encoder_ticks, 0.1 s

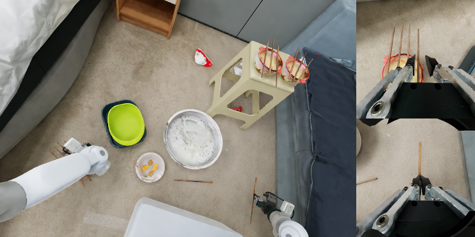R joints -78 36 7 106 71 -31 33, 369 -347 126, 48 -3 -88, -3 -100 2, 6. L joints 32 -15 55 -89 -145 -28 -43, 285 594 95, 14 48 -87, 96 -27 1, 27. Camera 194 302 1025, 43 -11 -90, 29 -92 26
1160,2455,2128,3251,2856,1700,2421,6,2409,1873,2672,1035,395,1725,1557,27

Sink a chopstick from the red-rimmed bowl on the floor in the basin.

1263,2502,2080,3299,2896,1631,2512,2,2416,1854,2673,1077,389,1738,1576,26
